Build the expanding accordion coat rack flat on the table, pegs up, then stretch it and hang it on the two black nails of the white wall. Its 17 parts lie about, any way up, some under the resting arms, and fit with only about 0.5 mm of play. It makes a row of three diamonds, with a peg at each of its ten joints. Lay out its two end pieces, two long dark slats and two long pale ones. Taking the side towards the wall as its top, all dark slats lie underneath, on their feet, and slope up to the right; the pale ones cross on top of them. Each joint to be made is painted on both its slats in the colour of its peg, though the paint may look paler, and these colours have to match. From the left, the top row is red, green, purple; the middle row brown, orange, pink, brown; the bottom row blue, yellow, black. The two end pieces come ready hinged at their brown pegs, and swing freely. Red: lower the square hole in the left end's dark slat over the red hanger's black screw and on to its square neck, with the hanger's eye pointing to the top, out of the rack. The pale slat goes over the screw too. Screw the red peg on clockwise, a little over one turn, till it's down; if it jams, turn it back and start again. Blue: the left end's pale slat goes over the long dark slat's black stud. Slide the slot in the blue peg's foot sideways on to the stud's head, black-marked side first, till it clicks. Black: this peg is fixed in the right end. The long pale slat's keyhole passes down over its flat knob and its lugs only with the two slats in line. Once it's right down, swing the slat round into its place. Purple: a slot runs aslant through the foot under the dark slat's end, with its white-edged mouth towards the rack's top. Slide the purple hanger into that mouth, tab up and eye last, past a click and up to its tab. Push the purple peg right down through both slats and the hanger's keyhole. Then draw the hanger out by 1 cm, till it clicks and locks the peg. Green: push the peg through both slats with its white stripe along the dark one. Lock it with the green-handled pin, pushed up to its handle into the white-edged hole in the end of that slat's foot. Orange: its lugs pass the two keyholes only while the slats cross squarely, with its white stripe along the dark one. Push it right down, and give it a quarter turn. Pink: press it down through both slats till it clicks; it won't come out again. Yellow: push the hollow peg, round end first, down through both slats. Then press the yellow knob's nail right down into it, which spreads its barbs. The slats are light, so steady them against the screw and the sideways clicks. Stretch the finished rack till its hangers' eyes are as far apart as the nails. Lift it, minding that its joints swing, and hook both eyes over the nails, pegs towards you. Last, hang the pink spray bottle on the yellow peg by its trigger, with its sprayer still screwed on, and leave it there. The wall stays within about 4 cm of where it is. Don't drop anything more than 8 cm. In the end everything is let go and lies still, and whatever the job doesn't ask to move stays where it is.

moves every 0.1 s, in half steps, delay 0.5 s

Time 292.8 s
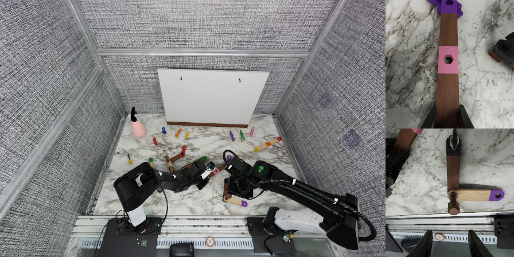C551 R553691307482598499596517479042 L524718340559573535554497416026

R490522509 L496508507499496504490
R492518508 L496508507499496504490
R494516508 L496508507499496504490
R495516505 L496508507499496504490
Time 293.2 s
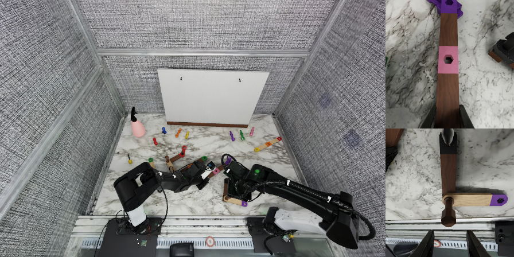C551 R554699306484599498597516480039 L524718340559573535554497416026

R495518505 L496508507499496504490
R497514505 L496508507499496504490
R497508505 L496508507499496504490
R497502505 L496508507499496504490
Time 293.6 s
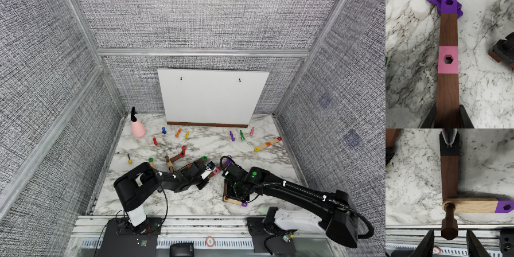C551 R553702307483599499597516479039 L524718340559573535554497416026

R497502503 L496508507499496504490
L496508507499496504490
L496508507499496504490
L496508507499496504490
